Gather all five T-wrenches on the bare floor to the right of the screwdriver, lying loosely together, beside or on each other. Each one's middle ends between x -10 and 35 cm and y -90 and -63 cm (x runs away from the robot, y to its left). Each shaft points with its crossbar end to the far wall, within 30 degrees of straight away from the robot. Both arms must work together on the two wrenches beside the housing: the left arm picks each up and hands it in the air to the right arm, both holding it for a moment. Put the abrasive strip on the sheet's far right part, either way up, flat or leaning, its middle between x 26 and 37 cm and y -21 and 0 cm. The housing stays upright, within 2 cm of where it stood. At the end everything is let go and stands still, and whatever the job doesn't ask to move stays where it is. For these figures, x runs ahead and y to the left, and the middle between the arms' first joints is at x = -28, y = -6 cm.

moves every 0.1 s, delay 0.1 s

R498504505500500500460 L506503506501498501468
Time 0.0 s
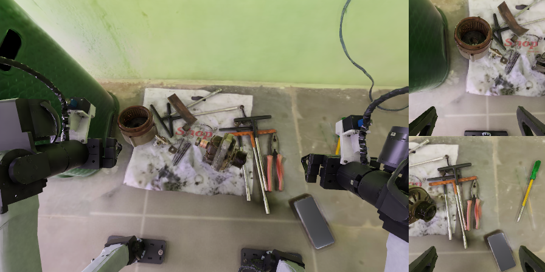C570 R570616276503587549600500494093 L433618286503590544600499494093

R495508510500499500460 L511507511502496501468
R490517520500498500460 L524514524503491503484
R486523529500497500474 L531519534505486504500
R483530540501497500483 L538522546508480505500
R482534547503498500500 L538525553509475506500
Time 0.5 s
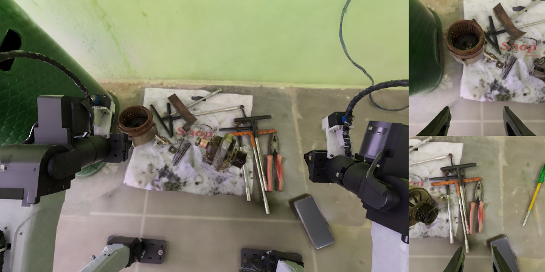C570 R565623282500588547600500499029 L445624293498589545600503497062

R482536551504498500500 L537526557511472507500
R482536553505498499500 L537525558513470507500
R484536553506498499500 L535524557514470507500
R484538552506498499500 L535521558516471506500
R486540549506498500500 L533521557517471506500
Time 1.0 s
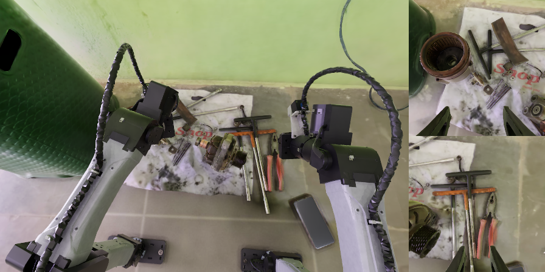C570 R557639298497588547600501505029 L463638311479586546597513521062

R487541548506498500500 L531525554516472507500
R489539543506499500500 L527529549515474507500
R490537539506499500500 L523532544513476507500
R492532533505499500500 L516530535511479507500
R494529529505499500500 L511527529509482507500
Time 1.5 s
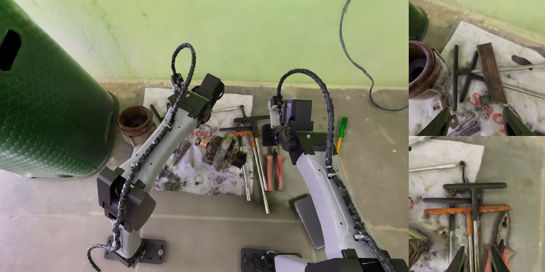C570 R552657313495587548600501508029 L478654333461578549587514548062

R496524523504499499500 L506522520506485507500
R496522519503499500500 L503519514504488507500
R496516514 L500514507503491507500
R497512511 L497511502501493507500
R497508506 L495505497500495507500
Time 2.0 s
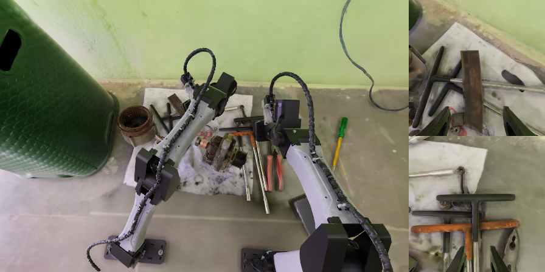C570 R551666320495586551600501509029 L483664343451573548577510562062

R498506503 L495501497500497506500
R498505501 L494500495499498506500
R498506500 L495500495499499505500
R498506500 L496500495499499505500
R498506500 L496500496499499505500
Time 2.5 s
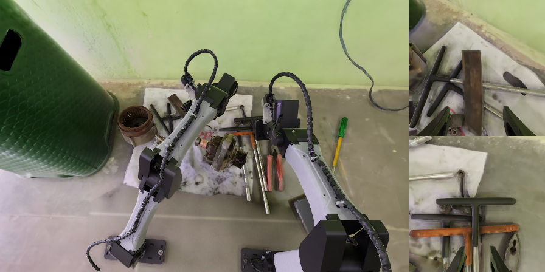C570 R551666321495585553600501509029 L483664343449572548576511564062

R498506499 L497501496498500504500
R499504499 L498501497499500503500
L499502498
L499502499
L500503499
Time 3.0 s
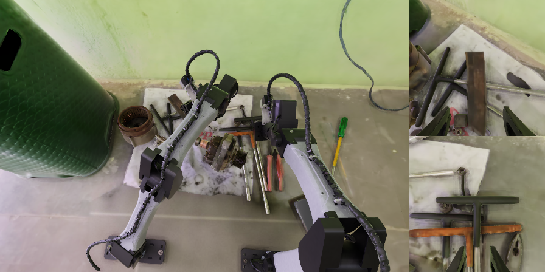C570 R550668321494586551600501510029 L482663342447570547575514565062

L500503500
L500503500
L500503500
hold
hold
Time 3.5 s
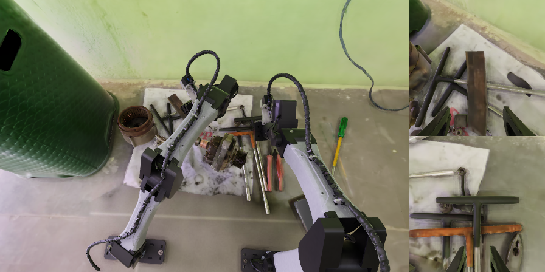C570 R550668321494586551600501510029 L482664342446570547575514565062

hold
R500504505 L494505504
R499509509 L489510509
R498516516 L479518518
R497518521 L472518527
R497516524503500499500 L467519532503500498500
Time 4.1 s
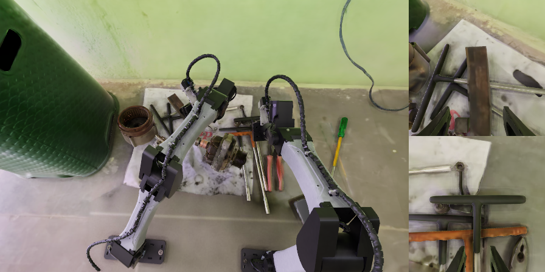C570 R550673322494587549600501510029 L480670343445570545575519563062

R498513525505500499500 L469517533503501497500
R499510521505500500500 L479516529504502496500
R499509519505501500500 L488518525504503496500
R500506515505501500500 L495521519503503496500
R500505513505500500500 L498521515502503496500
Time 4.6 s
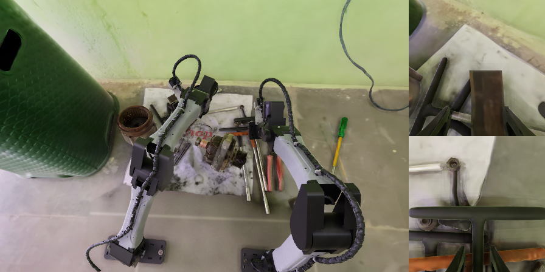C570 R549683327495587549600501509029 L468678351443569545574519565062

R499503510504500500500 L499518512501502496500
R499503507 L499514510501502496500
R500503504 L499508508501501496500
R500502502 L499504507501501496500
L499502507501501497500
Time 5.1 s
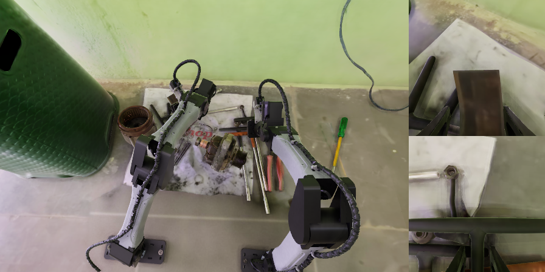C570 R549684330495586552600500509029 L468684353444569546575518564062

L498502506501501497500
L498502505501500497500
L498502505500500497500
L498500505
L499500504
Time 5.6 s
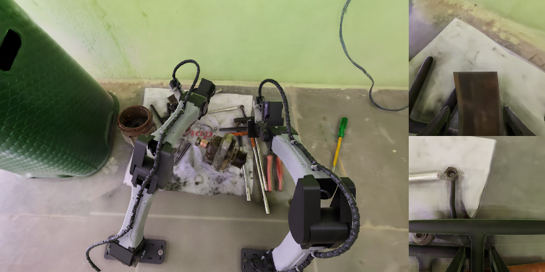C570 R549684330495585552600500509029 L467685353445570546575517564062

L501498503
L503497503
L503497502
L502498501
hold
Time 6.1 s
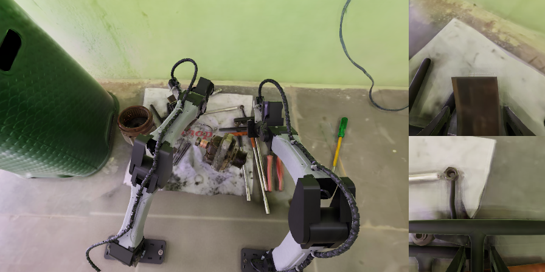C570 R549684330495585552600500509029 L467684354447571547576515564062

hold
hold
R500500500500500500471 L501499499500500500474
R500500500500500500471 L501500499500500500474
R500500500500500500489 L500500499500500500486
R500500500500500500488 L500500500500500500494
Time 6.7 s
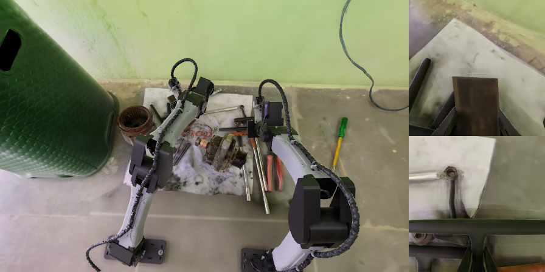C570 R549685330495585552600500509013 L467684354447571547576515564042

R500500500500500500488 L500500499500500500494
L500500499500500500494
R501491498 L500491498500500500504
R502482497 L500483497
R504466495 L501470495
R505450493 L502455494
R506440492 L503447495
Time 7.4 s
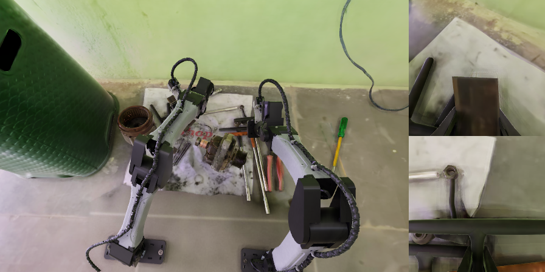C570 R549684328495587549600501509013 L467683353446571545575518563042

R506431497504499500490 L503445495503500499500
R506432504508499500490 L503452493
R506438507509500500490 L503458493
R505450507508500500490 L502467495
R503459506508499500490 L502472497503500499500
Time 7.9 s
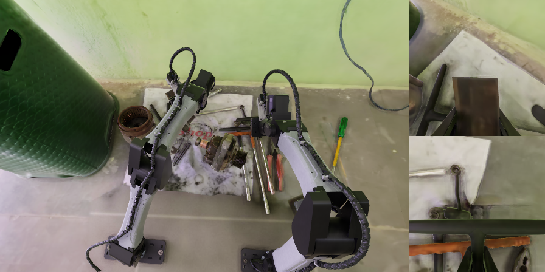C570 R550675326496589545600500509013 L467673352446571545576518563042

R503461507508499500490 L502475498504500499500
R503461509509499500490 L502476498504500499500
R503461510510500500490 L502476499504500499500
R503460511510500500490 L502476499504500499500
R503462511510500500490 L502478499504499499500
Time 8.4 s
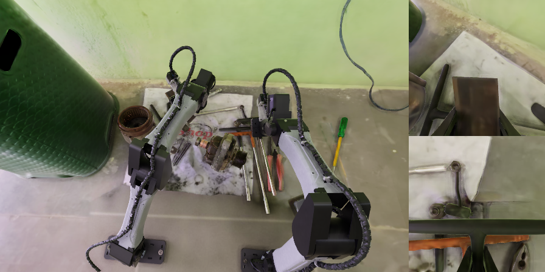C570 R550673325496589545600500509013 L467671352446571545576518563042

R502470509508500500490 L501483500503499499500
R500484505505500501490 L500491500
hold
R499507499 L498503499
R499507499 L498503500
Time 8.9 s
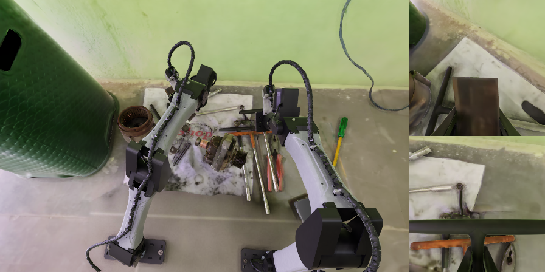C570 R551663328496585553600500509013 L468666352447571547576515564042

R499507499 L498503500
R499507499 L499503500
R500507499 L499503500
R500507499 L499503500
R500507499 L499503500
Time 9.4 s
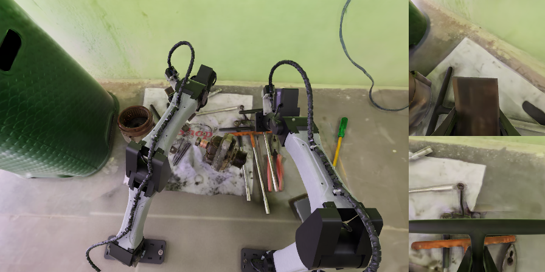C570 R551663328495585553600500509013 L468666352447570547576515564042

R500505500 L500503500
R500504500 L500503500
R500503501 L500503500
R500504500 L500503500
R500503500 L500503500
R500504500 L500503500
R500503500 L500503500
R500502500 L500503500
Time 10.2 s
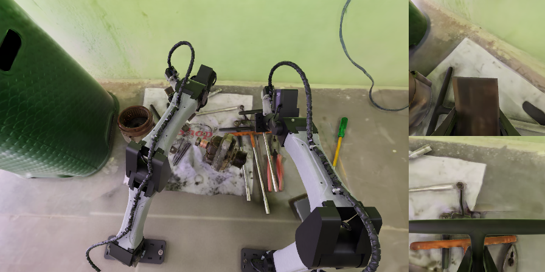C570 R551664328495585552600500509013 L468666352446570547576515564042

L500503500
L500503500
L500503500
R508500497 L504503501500504501500
R516500494 L508503501500509501500
R534501488 L517502503501518503500
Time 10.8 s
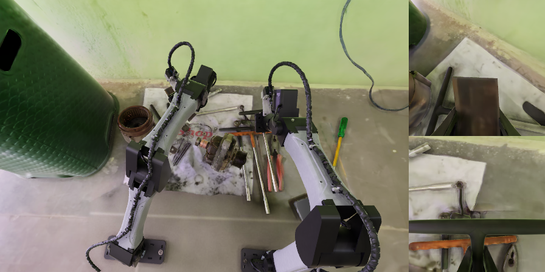C570 R551665327495586552600501509013 L468668352446570546576516563042

R547499483500499499490 L528490506503526502500
R558495479 L540476513507534500500
R563488477502497498490 L547470518509538498500
R562484476503495498490 L550473519509541498500
R560482476504494498490 L550478519508543499500
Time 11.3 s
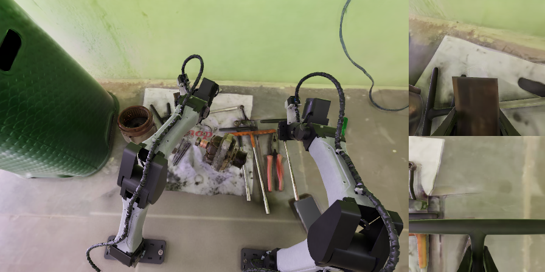C570 R575671320497588548600501503013 L475672350457569558590525537042

R558485474503493498490 L551481518507544500500
R557487473502492499490 L553479517507545500500
R556488474501492499490 L555476516508545499500
R557488477501492500490 L556473514508546499500
R558493480501492500490 L556472512508546499500
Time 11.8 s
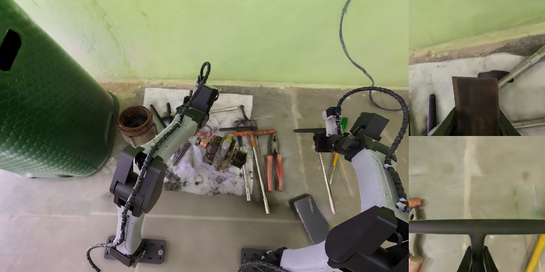C570 R605669310500587549600499501013 L488675353486569571595529491042

R556500478499492501490 L556472511508547499500
R555502475498492502490 L555474509508547499500
R554502475498492502490 L554475508507547500500
R553500476499492502490 L555477509508547499500
R552500477499493503490 L553482510507546500500
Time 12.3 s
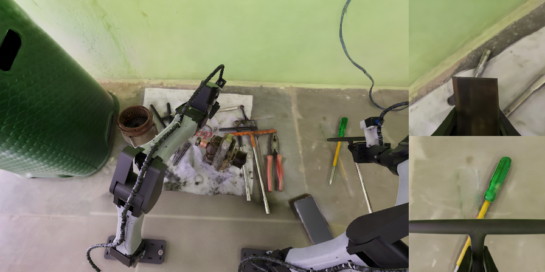C570 R635670301502587549600497502013 L504671355520568570578532447042

R546504480499493504490 L548496507504544501500
R540508483499493505490 L543505504502543502500
R524518491498493505490 L539511502501539502500
R513525499498493506490 L536514502501536502500
R501528504499494507490 L528519503500526500500
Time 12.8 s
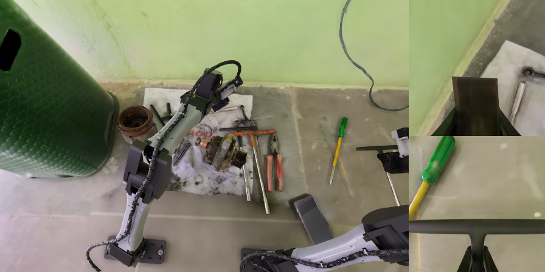C570 R660674294504587549600494503013 L520671360546567558546537420042

R495527509500495506490 L521525504500518499500
R492522507501496505490 L513528502499511498500
R494517508501496503490 L510525503500508497500
R494512508502496502490 L509516503501507496500
R492512507502497503490 L510506505503506494500
